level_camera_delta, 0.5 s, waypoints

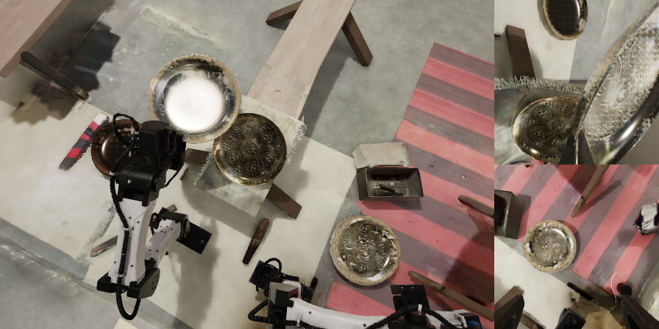R 397 747 -155, 49 87 6, 11 0 -99, 94. L -188 759 285, 14 75 65, 16 -67 73, 2. Camera 1218, 0 96 27, 100 0 0

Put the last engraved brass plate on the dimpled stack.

R500500500500500500500 L616461428513565489498
